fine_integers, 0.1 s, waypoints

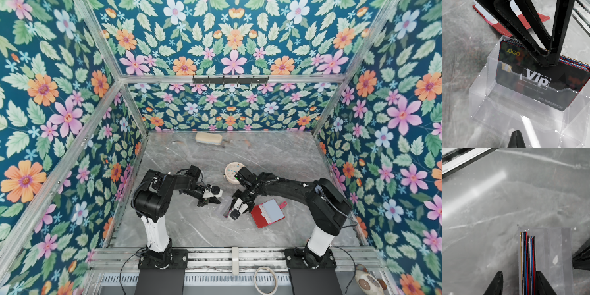R 184 5 69, -26 51 -82, 61 75 27, 30. L 235 83 40, -22 -82 -53, -97 23 4, 0. Camera -110 62 911, 62 0 -78, 0 -100 0
18403,492,6944,-7870,-25271,-6010,3047,23487,8262,4050,13976,-17309,7226,0

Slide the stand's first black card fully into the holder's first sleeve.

18804,690,7944,-7746,-25383,-6451,2956,23685,7861,4650,13720,-17257,7663,0
